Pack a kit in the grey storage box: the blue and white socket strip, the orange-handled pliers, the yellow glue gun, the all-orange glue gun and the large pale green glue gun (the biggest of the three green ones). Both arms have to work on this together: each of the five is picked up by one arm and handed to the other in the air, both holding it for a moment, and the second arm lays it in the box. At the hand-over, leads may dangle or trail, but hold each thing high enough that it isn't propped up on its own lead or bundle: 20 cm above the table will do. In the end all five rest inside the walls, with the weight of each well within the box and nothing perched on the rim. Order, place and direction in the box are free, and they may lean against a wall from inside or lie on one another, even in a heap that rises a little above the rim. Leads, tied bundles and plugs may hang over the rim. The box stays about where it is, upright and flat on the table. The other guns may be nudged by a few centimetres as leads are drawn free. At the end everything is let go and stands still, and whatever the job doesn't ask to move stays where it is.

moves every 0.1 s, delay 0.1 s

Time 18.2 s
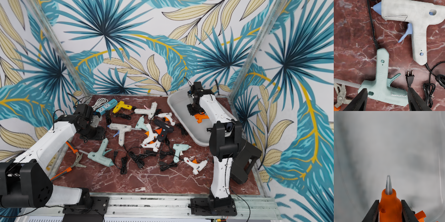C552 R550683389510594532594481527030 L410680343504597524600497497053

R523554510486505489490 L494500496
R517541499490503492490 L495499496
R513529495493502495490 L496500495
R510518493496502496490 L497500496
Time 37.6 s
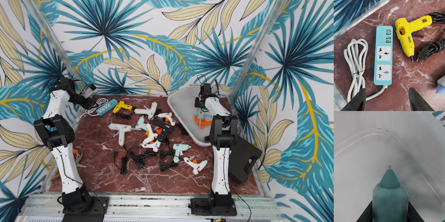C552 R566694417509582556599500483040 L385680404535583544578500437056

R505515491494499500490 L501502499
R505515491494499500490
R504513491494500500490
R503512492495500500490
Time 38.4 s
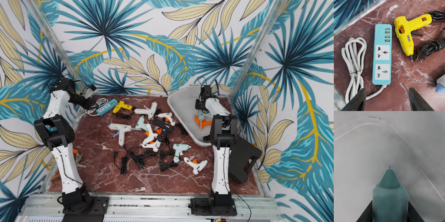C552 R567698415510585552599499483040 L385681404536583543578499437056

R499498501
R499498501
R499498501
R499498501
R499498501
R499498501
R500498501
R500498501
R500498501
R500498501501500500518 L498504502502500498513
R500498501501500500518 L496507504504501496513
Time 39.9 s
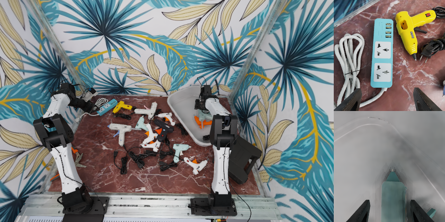C552 R567698415509585552599499484057 L384689404540580544578495437068

R500474497 L505532525513503495500
R499459496 L508527525511503497500
R499437491 L508517521509502499500
R498422484 L507509519508501499500
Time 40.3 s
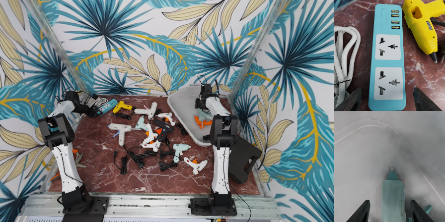C552 R567694415509585551599499484057 L383703408545575548577496436068

R497417477 L508503515506501499500
R496420473 L508501512505501498500
R497443474 L506499508504501498500
R498465476496501500500 L504496506503501498500
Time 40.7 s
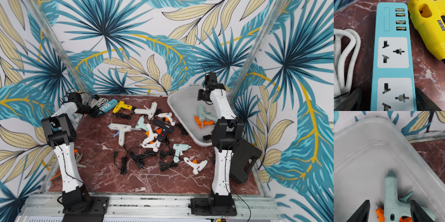C552 R567670412509583556599500484057 L384707411544574551576498436068

R498487481494501500500 L504495505503501498500
R498496486495501500500 L504495505503501498500
R498496491497501500500 L504495505502501498500
R498495494 L503496504
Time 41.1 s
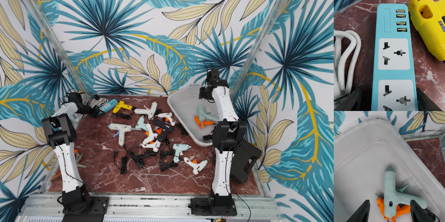C552 R567665408509584553599499484057 L385707412545573551576499435068

R498494496 L503496503
R498494496 L502495503
R498494498 L501494503
R498496498 L500495503
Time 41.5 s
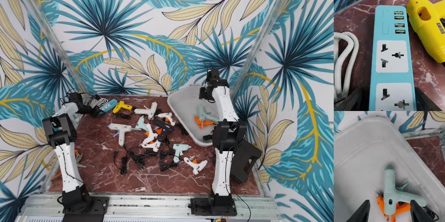C552 R567665407509585552599499484057 L386707412546572551576498435068

R499495499 L499497501
R500496500
R501496500
R501497500
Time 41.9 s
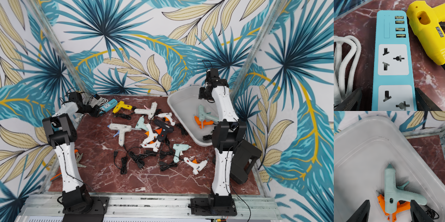C552 R566664407509585551599499483057 L386706413546572552576498435068

R501498500
R500498500
hold
hold
hold
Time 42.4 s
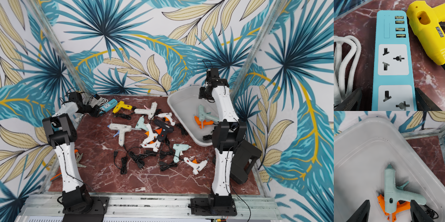C552 R566663406510585552599499483057 L386706413546572552576498435068

hold
hold
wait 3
R500501501500500500516 L500500500500500500460
R500502501500500500516 L500500500500500500460
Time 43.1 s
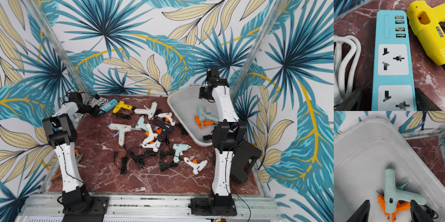C552 R566663406510585552599499483061 L386706413547572552576498435060

R500501500500500500508 L499499500501499501460
L499499501501499501460
L499500500501499501460
L499499500500500501460
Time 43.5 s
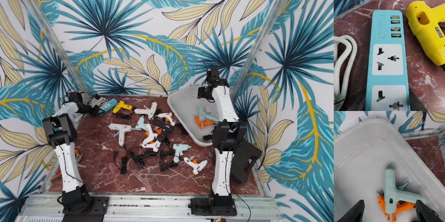C552 R566664407510585552599499483072 L386706413547572552576498435046

R498499498500500502500 L498495500
R495498496501500504500 L498491499501499501490
R489494491503499508500 L498479498501499500490
R482489488506499513500 L498467497502498499490
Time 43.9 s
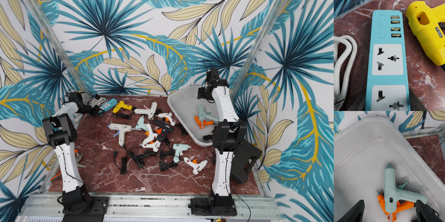C552 R566664405509585551598500482072 L386706413547572552576498435046

R473482484510498519500 L504447495503497495490
R466477484514498523500 L510428494504496492490
R460474483516497527500 L519407494507494486490
R457472485517497529500 L527393496510493481490
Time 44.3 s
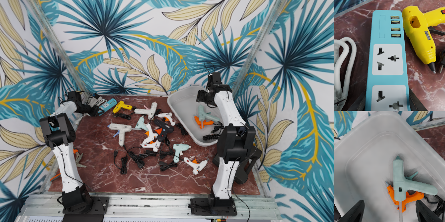C552 R560662397498583556597515482072 L387700409547572551578493438046

R456472486517496530500 L536388494510493476490
R455473485517496531500 L539388494510494474490
R455473484517495531500 L546393493510495472490
R455472484517494531500 L551398490509497471490
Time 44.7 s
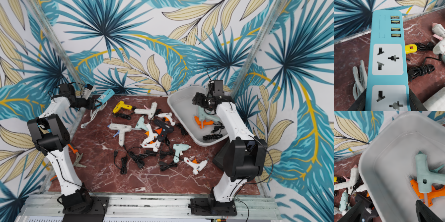C552 R549656388477570567590542487072 L394675406553562558582479448046

R455469484517494531500 L559409484508498471490
R456467483517493531500 L563416481507499471490
R456466482516492531500 L571428475505501470490
R457465481516492531500 L576434473505502470490
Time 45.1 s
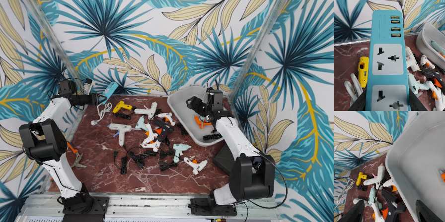C552 R537651380458551575575566496072 L411659399563549560577456454046

R457464480515491531500 L577438472505503470490
R458464478515491531500 L577438472505503471490
R458462477515490531500 L575435473506503471490
R460462475515490531500 L574433472507503470490
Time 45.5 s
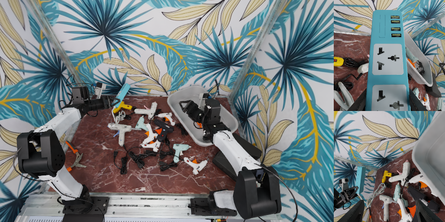C552 R524645372442528577553584509072 L436653387575536556562432461046

R460461476515490531500 L572433472507503470490
R462460477515490530500 L570433473507502469490
R463460485514491528500 L569433474507501468490
R465461493513492527500 L568432473507500467490
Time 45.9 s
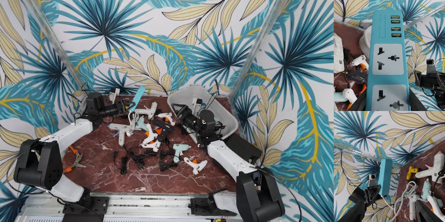C552 R510638363431502572526594523072 L462648375585521549540415466046

R470471503510494522500 L560431475508499468490
R475481509507496518500 L551429478509498468490
R484484512506498513500 L532432486511496473490
R489481513506499510500 L518439493511495477490
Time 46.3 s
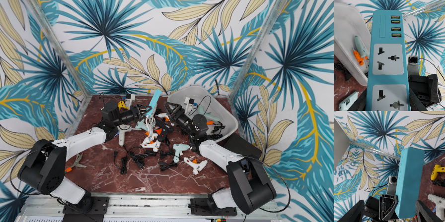C552 R500632362427483566505595530072 L485642364590505544518406473046

R495483510506500507500 L504450500511495483490
R497489507504500504500 L497458504511495487490
R497496506503500502500 L495465503511496490490
R496500507 L496468502511497492490
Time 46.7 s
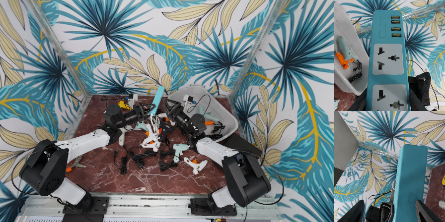C552 R499628364428475565498594535072 L489636362589495546509404473046

R496502507 L496470502511497493490
R496503507 L497470502511497494490
R497503506 L497472501511498494490
R499500503 L498474500510498495490
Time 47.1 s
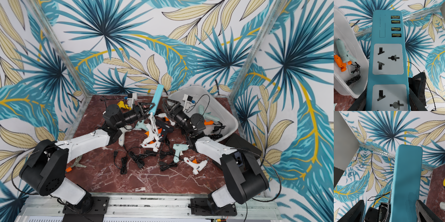C552 R498628365428474565498594535072 L488634363587492548507404472046

L499478500509499496490
L499483500506500497490
L499487500505500498490
L500491500503500499490
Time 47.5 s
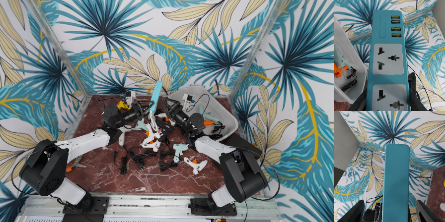C552 R498628365428473565497593536072 L488630363587486548504406466046

L501496499
hold
hold
hold
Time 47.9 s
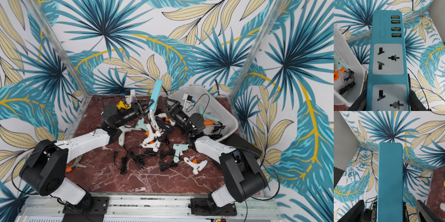C552 R498628365428473565497593536072 L488628363586484548503407464046

hold
hold
hold
R497500504500499501500
R494498507500499502500
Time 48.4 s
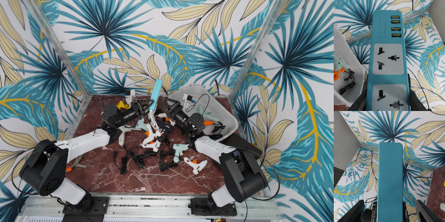C552 R498628365428473565498593536072 L488628363586484548503407464046

R487494514500498505500
R481490518501497507500
R478488519500497507500
R478488518500498506500
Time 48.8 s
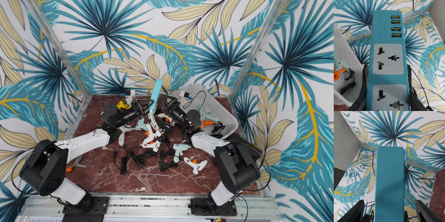C552 R494626371428470563495593537072 L488628363586485548503407464046

R485490512499499504500
R490493509498499503500
R495500505497500502500
R497504504496500501500
